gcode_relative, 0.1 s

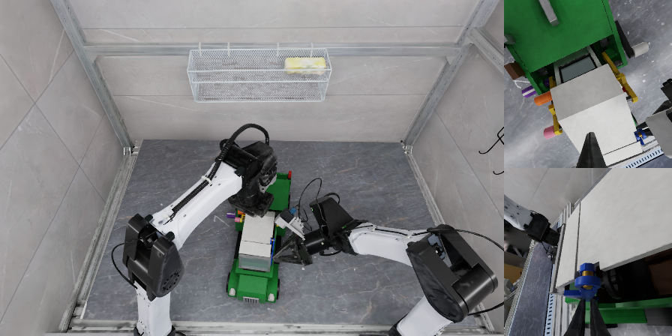R 209 -2 117, -22 90 -38, 72 -12 -68, 6. L 305 57 192, 8 -15 -99, -52 -85 9, 0. Camera -111 65 899, 63 0 -78, 0 -100 0

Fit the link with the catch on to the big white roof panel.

T1 G91 G1 X0.8 Y0.3 Z-0.8 A-0.3 B-0.9 C0.0 S0.0
